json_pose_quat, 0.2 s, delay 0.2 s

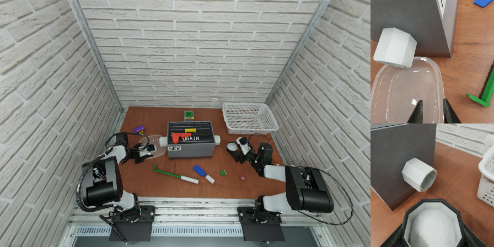R 326 -230 100, 71 59 -39, 65 -76 5, 66. L 294 263 88, 39 -64 -67, -92 -24 -31, 26. Camera -140 71 865, 65 -1 -76, 0 -100 2
{"right": {"position": [0.326, -0.230, 0.100], "rotation": [0.173, -0.776, -0.304, -0.525], "gripper": 0.066}, "left": {"position": [0.294, 0.263, 0.088], "rotation": [0.119, 0.683, -0.605, 0.391], "gripper": 0.026}}

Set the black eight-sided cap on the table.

{"right": {"position": [0.275, -0.252, 0.083], "rotation": [0.104, -0.891, -0.291, -0.331], "gripper": 0.053}, "left": {"gripper": 0.027}}
